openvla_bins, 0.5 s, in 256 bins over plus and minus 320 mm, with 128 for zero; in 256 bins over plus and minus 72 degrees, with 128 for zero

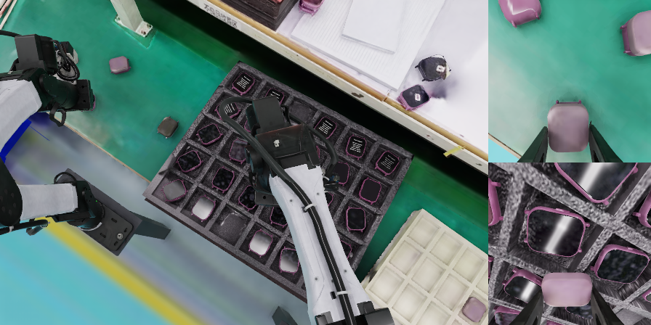R 52 47 713, 0 26 96, -6 96 -26, 44. L -388 -153 860, -3 -10 99, 100 -7 2, 37. Camera 825, 0 -25 -97

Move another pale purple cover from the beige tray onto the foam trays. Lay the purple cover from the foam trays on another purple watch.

128 128 128 128 128 128 105 128 128 128 128 128 128 83
